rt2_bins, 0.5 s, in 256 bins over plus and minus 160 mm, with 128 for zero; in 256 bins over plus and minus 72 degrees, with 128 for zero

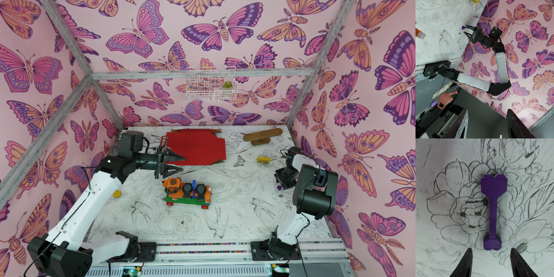R 288 -403 31, -1 1 -100, -95 -32 1, 43. L 236 75 340, 9 -95 -31, 49 -23 84, 45. Camera -107 -27 906, 63 0 -77, -1 -100 -1

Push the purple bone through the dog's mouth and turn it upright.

0 128 128 121 128 128 128 135 128 128 128 128 128 128 129
